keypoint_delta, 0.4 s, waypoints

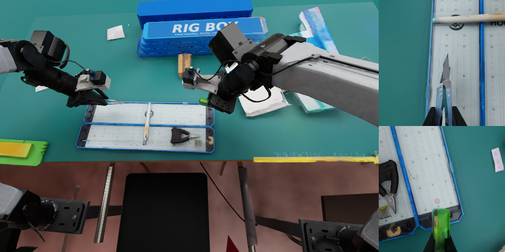R 42 476 278, -38 92 14, 29 -3 96, 11. L -302 503 313, 52 85 3, -1 4 -100, 20. Camera 568, -4 92 40, 100 5 0

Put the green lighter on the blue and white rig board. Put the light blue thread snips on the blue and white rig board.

R443525519499497484484499466 L494526495510491499512495464
